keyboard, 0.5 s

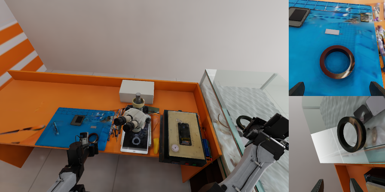R 532 528 319, 52 54 66, -34 84 -42, 36. L -319 814 339, -7 58 81, 100 0 8, 92. Camera 875, 2 73 68, 100 -3 0

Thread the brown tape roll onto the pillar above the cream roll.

L> a7 f36 w53 i1
